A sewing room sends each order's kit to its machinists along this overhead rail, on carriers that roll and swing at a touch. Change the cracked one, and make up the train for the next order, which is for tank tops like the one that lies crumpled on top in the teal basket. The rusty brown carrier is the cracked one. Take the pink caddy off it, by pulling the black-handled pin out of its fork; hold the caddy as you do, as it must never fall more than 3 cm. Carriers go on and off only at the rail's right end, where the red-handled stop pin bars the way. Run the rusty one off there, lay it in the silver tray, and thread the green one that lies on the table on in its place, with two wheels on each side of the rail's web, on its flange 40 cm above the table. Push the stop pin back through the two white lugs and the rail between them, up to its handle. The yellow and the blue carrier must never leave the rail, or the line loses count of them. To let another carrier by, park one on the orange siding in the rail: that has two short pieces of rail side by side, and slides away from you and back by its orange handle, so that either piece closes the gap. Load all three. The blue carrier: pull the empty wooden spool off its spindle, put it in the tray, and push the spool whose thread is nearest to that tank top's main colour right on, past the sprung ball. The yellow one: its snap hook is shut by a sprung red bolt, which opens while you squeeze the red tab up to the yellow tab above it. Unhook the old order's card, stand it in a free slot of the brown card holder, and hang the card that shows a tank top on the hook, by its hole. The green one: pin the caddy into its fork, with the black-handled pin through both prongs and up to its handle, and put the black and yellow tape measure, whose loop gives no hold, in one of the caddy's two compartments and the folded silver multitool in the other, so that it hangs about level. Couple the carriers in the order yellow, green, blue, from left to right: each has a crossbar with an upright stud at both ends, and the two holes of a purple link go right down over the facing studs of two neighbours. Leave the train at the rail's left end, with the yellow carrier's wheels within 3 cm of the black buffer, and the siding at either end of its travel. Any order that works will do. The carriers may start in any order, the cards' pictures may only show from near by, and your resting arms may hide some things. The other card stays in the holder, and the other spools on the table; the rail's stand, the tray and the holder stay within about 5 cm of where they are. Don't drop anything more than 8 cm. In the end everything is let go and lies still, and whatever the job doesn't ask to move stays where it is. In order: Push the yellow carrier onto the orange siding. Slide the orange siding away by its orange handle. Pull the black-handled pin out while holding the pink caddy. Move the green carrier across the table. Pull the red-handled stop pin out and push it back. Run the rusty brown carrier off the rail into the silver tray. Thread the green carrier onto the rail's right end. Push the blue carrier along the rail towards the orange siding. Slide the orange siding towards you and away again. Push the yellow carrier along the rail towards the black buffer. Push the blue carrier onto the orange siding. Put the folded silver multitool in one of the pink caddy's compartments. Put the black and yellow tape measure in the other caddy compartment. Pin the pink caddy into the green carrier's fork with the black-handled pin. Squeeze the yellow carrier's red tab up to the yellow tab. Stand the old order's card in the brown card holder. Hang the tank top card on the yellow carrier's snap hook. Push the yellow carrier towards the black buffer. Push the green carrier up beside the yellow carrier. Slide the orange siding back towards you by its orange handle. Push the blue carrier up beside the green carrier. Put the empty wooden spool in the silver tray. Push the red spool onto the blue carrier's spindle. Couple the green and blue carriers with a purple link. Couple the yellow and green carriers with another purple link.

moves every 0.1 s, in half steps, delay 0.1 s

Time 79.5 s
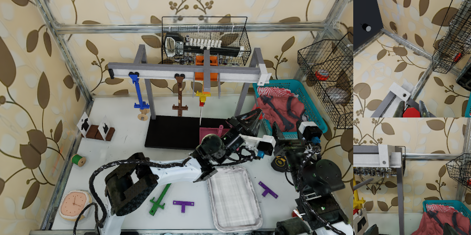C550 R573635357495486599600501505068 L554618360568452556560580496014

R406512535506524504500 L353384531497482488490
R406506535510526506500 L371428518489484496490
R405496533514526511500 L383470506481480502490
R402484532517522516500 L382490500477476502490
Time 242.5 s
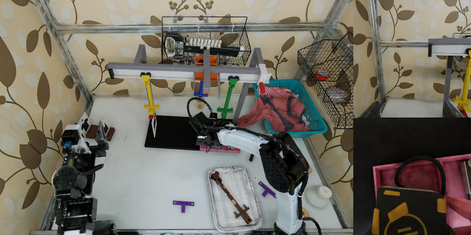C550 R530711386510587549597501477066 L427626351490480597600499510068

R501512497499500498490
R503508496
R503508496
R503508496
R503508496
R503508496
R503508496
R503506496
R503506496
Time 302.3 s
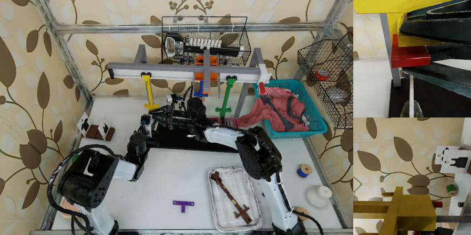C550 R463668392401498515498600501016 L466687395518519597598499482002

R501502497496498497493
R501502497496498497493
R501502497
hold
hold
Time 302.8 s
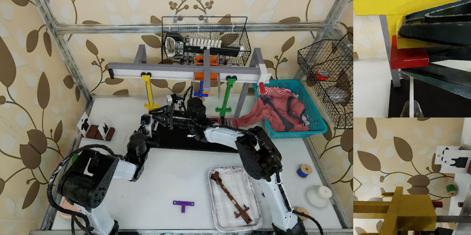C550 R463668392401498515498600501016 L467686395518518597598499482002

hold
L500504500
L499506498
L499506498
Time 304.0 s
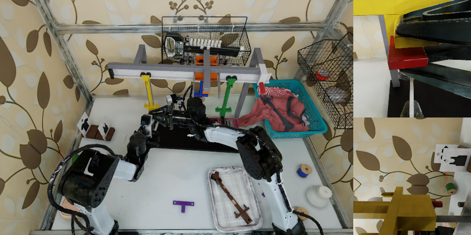C550 R463668392401499514499600500016 L467687395519518597598499481002

hold
L496498502500502504499
L495498503500504509499
L492496502500506513499
L494494501500512518499
L492494502501514524499
L492492502501514529499
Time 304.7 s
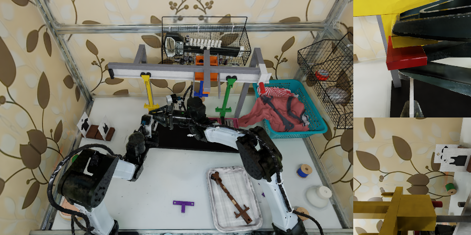C550 R463668392401499514499600500016 L466687395521519596597505478002

L492486502505514533499
L492480502510512535499
L491476504513512536499
L491472504516512537499
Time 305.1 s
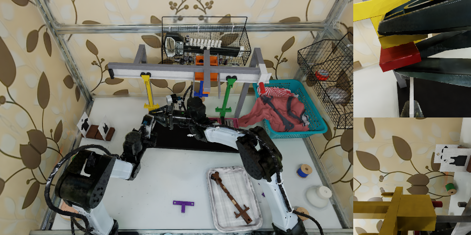C550 R463668392401499514499600500016 L465687395523520595594520473002

L491472504517514539499
L491470504517512539499
L491468504518510538499
L491468504517508536499
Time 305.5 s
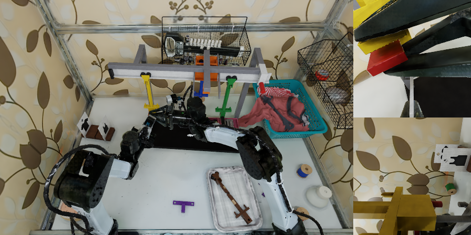C550 R463668392401499514499600500016 L463687396525519595588538470002

L488470503517504536499
L485472501516502537499
L485472501517500534499
L484472499516498532499
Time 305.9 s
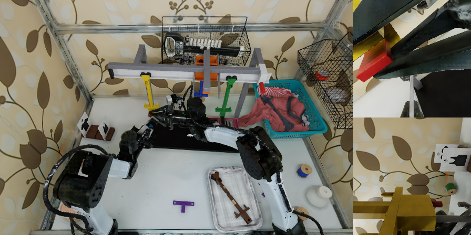C550 R463668392401499514499600500016 L462686396524518595580552470002

L484476499511498528499
L483478497509498522499
L484480499506498517499
L486482498504498513499
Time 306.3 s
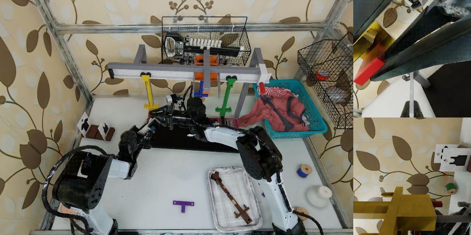C550 R463668392401499514499600500016 L461685396523516596572563472002

L489480501503498507499
L493478503505500502499
L493480503
L493480503
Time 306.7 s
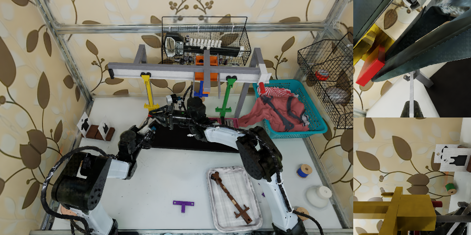C550 R463668392401499514499600500016 L461685396522516596571565472002

L493480503
L495480503
L495480503
L495480503
L496480502
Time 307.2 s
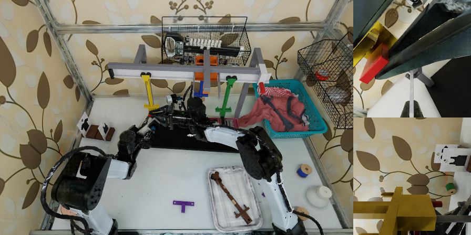C550 R463668392401499514499600500016 L460684396522516596571565473002

L499484503
L501492502
hold
hold
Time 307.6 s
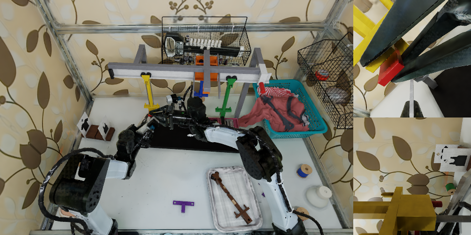C550 R463668392401499514499600500016 L460682396522514597571566474002

hold
L499500503
L497502504498500496499
L493502503500502496499
L490504503499502494499
L487506502
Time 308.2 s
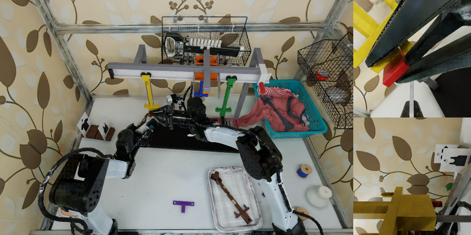C550 R463668392401499515499600500016 L459682397522514597571566474002

L487506502
L491506500
L495506498
L499506498
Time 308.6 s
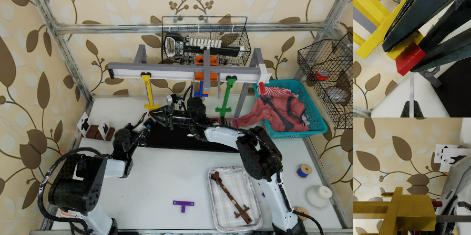C550 R463668392401499515499600500016 L456682397522514596572565474002

L502506499
L501506497
L501506497
L499506498
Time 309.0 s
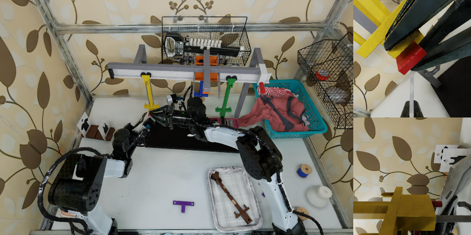C550 R463668392401499515499600500016 L456682397523514596572565474002

L499506498
L499508498
L501510497
L501512497
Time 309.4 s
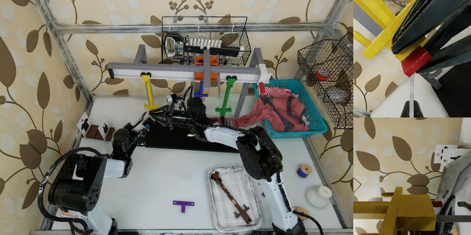C550 R463668392401499515499600500016 L456681397523512597573564475002

L501512497
L501510497
L499506498
hold
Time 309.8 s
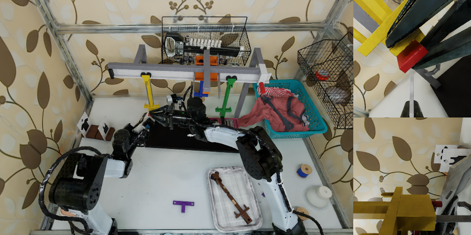C550 R463668392401499515499600500016 L456682397523513596573564474002

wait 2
L498508501
L497514499
L494526496497500495499
L492534493496500491499
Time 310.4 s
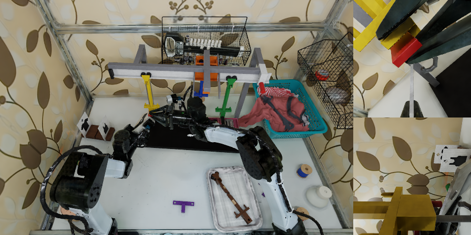C550 R463668392401499515499600500016 L456685396523515596573563473002

L497534479497502484499
L504530467497502479499
L510516446498502477499
L511500435497502475499
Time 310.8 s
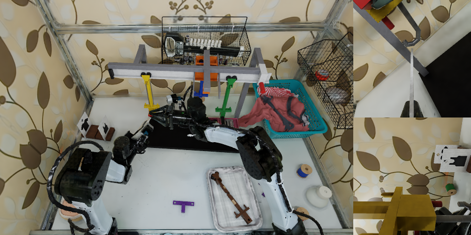C550 R463668392401499515499600500016 L455693391524519595577556470002

L481492438497498475499
L453478449500494473499
L409476469499490471499
L371484482493488472499
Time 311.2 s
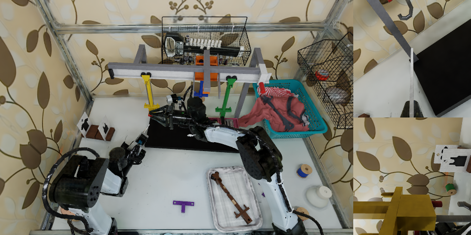C550 R463668392401499515499600500016 L450696382523522595583546469002

L360486486489488472499
L369492482482494473499
L388494475480498472499
L396492473478500473499
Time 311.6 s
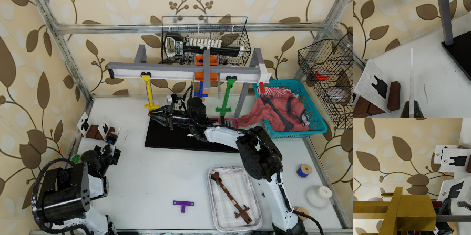C550 R463668392401499515499600500016 L419694379510524596593532482002

L412494470478500473499
L425494470478500473499
L439494481481502474499
L446492490483504475499
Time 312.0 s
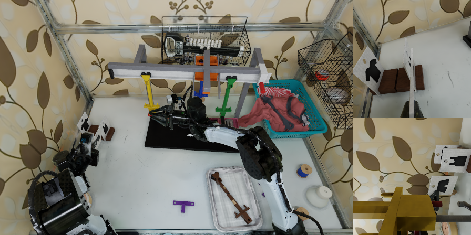C550 R463668392401499515499600500016 L401692374507531595597518487002

L451488508487504477499
L452490521488504479499
L461496534488504479499
L466498545488504479499
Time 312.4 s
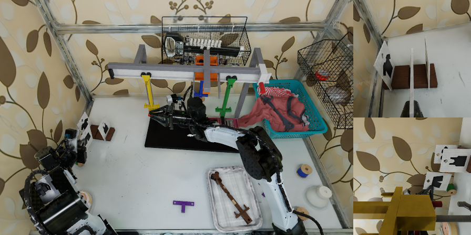C550 R463668392401499515499600500016 L391689378508534594599510488002

L479498557491504482499
L489500565493504486499
L503502570495502489499
L513502576497502493499
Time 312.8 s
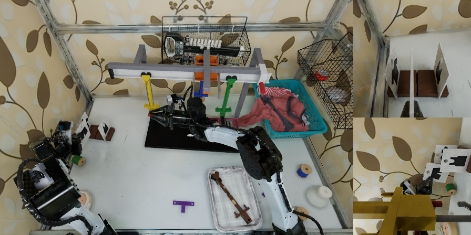C550 R463668392401499515499600500016 L388690387512536593599503486002

L508500576
L500494573500494500499
L495494563502492504499
L495494554504494503499
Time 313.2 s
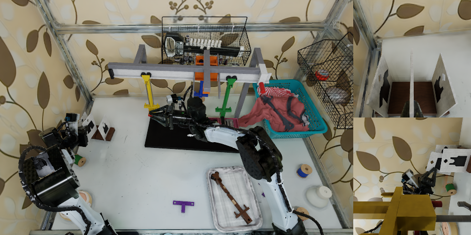C550 R463668392401499515499600500016 L391692397514538592599499486002

L494496543504496503499
L494498538504496503499
L495494531504496505499
L496488529504498505499
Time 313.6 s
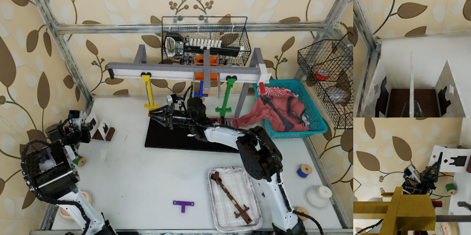C550 R463668392401499515499600500016 L391695402513538592599499487002

L497488517503500505499
L498490510
L499490507
L499492507
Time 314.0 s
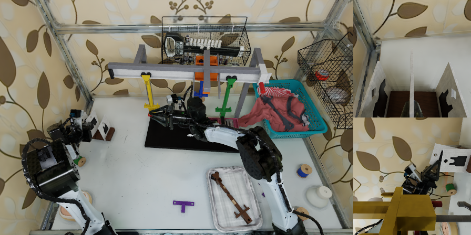C550 R463668392401499515499600500016 L391695403512538592599499487002

L499492507
L499492507
L499492507
L499492507
L499492507
L499492507
L498492505
L497494504
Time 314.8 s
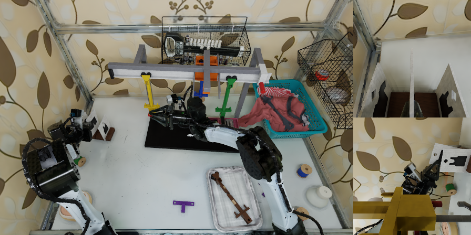C550 R463668392401499515499600500016 L391694403512537592599500487002

L498496501
hold
hold
hold
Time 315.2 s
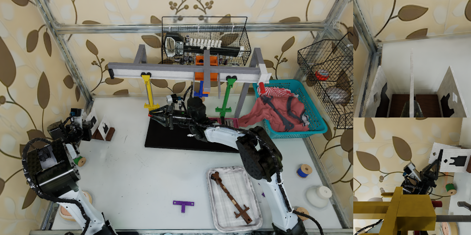C550 R463668392401499515499600500016 L391694404512537592599501487002

L500502500498500496499
hold
L500502500498498492499
L501506497497496486499
L503508496497496486499
L503508496497496486499
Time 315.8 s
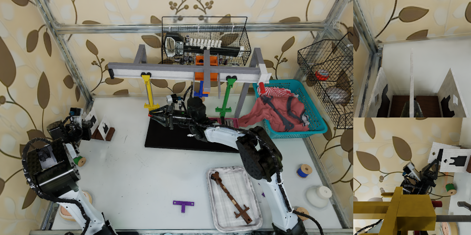C550 R463668392401499515499600500016 L391693404512537592599499488002

L503508496497498490499
L503508496498498492499
L503508496497500495499
L503508496
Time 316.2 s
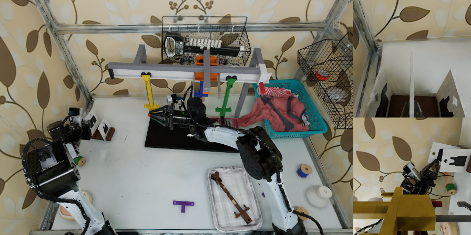C550 R463668392401499515499600500016 L390693404512537592599496489002

L503508496
L504508498
L504508498
L504508498
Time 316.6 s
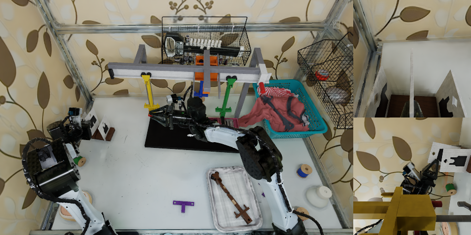C550 R463668392401499515499600500016 L390693404512537592599495489002

L504506498
L504504498
L504504498
L501504497
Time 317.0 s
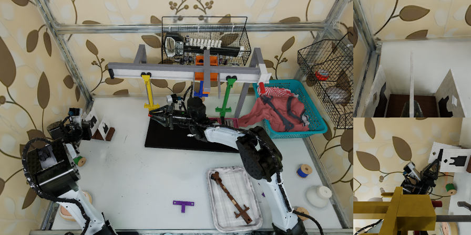C550 R463668392401499515499600500016 L391694404512537592599495489002

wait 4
L502504499501500502499
L502504499500502504499
L500504500502502508499
L498500501503504512499
L498498501503502510499
L498496501503502507499
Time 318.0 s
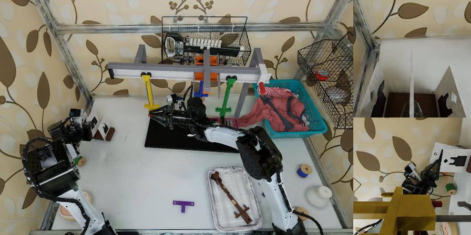C550 R463668392401499515499600500016 L391695403513538592599497488002

L498496501503500505499
L498496501
L499494503
L496494502
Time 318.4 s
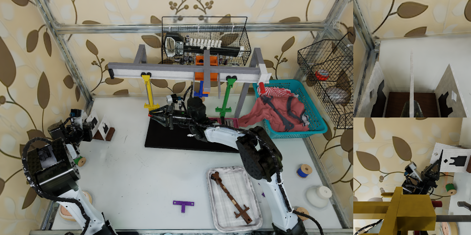C550 R463668392401499515499600500016 L391695403513538591599497487002

L496492502
L496494502
L498494501
L498496501
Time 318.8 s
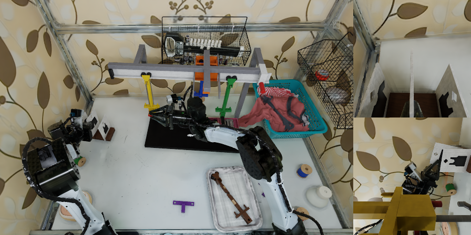C550 R463668392401499515499600500016 L391695403513538592599498487002

hold
L498498501
L498498501
hold
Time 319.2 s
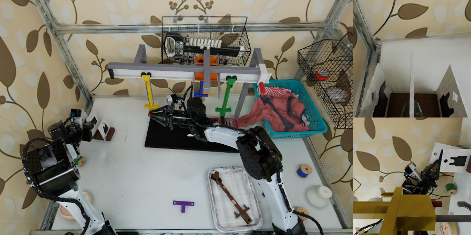C550 R463668392401499515499600500016 L391695404512537592599499488002

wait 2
L500486500
L503476501
L512476501500506500499
L523474502499510498499
L522488500500508500499
L520500499500506500499
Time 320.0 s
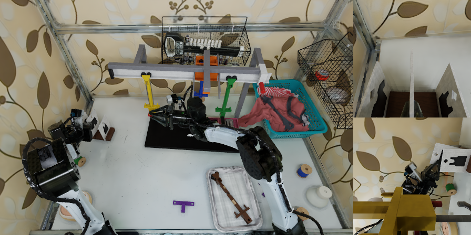C550 R463668392401499515499600500016 L392695403512539591599498487002

L512494501
L505488502503504501499
L505488502
L505488502
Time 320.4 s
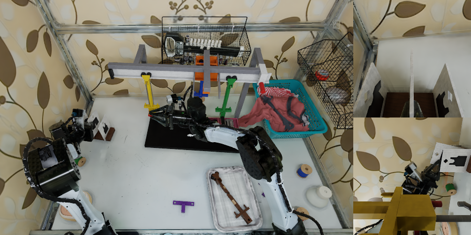C550 R463668392401499515499600500016 L393695403513539591599499486002

L505488502
L505488502
L505488502
L505488502
L505488502
L504490503
L504490503
L501490502
L501492502
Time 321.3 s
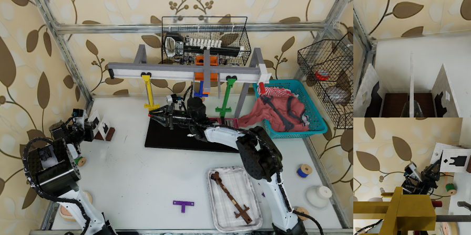C550 R463668392401499515499600500016 L394695403515538591599499485002

L499494503
L499496503
hold
hold
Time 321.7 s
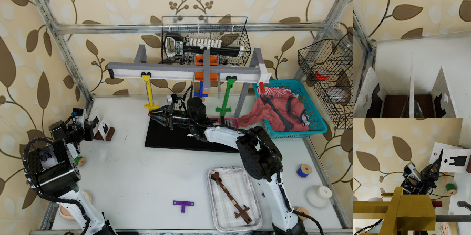C550 R463668392401499515499600500016 L394694404515538591599499484002

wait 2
L498502501
L498502501501498497499
L498502501499496494499
L498504501499496489499
L498504501499496489499
L498504501499496489499
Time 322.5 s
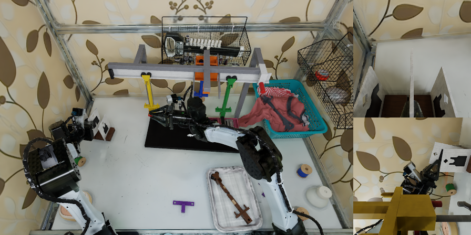C550 R463668392401499515499600500016 L394694404515538591599497485002

L498504501498496492499
L498504501499498494499
L498504501
L498504501
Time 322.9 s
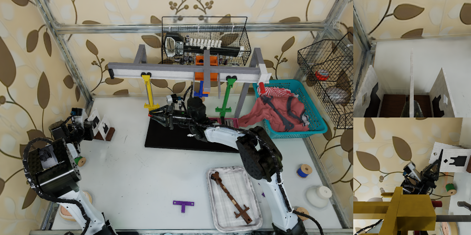C550 R463668392401499515499600500016 L394694404515538591599494486002

L498504501
L498504501
L498504501
L500506500
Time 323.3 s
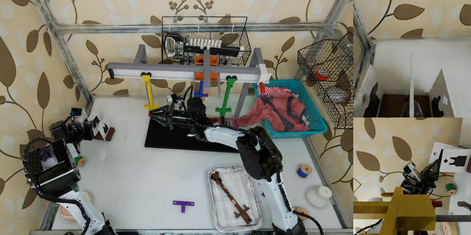C550 R463668392401499515499600500016 L394694404515538591599493487002

L500506500
L500506500
L500506500
L499508498
L499508498
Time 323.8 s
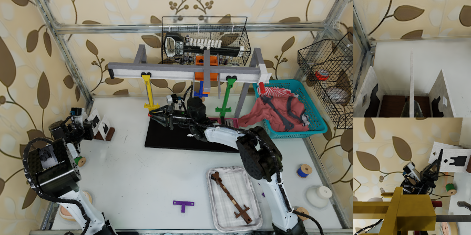C550 R463668392401499515499600500016 L394693404515537592599493487002

L499508498
L502506499
L502504499
hold
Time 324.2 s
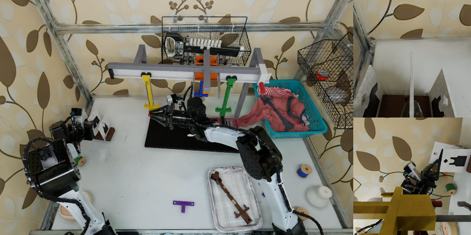C550 R463668392401499515499600500016 L394694404515538591599493486002

hold
L499504498
L499506498
L502510499
L502514499
L502516499
L501518497
L503516496501500502499
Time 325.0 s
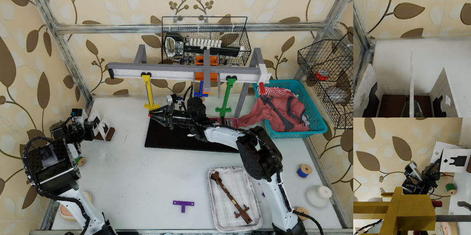C550 R463668392401499515499600500016 L393696404515537591599493486002

L502516495
L502518495499500498499
L502522495496498497499
L501524493496498495499
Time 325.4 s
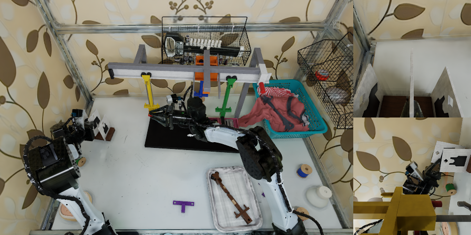C550 R463668392401499515499600500016 L393696405515536592599494486002

L497526493495498494499
L494528492494498496499
L494528492494498496499
L492528493492498497499
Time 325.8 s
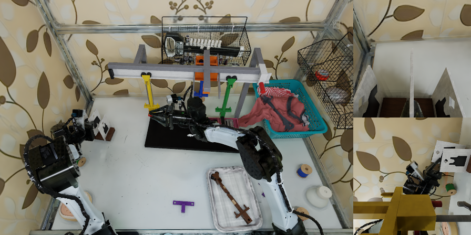C550 R463668392401499515499600500016 L393696405516534593599495485002

L491528491492498497499
L491528491490498498499
L491528491490496498499
L491528491490496498499
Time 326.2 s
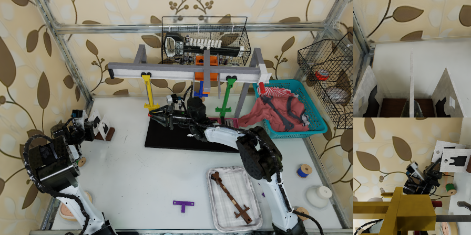C550 R463668392401499515499600500016 L393696405517534593599495484002

L491528491490496498499
L491528491490496498499
L492528493490496498499
L494526492489496496499
L494526492489496496499
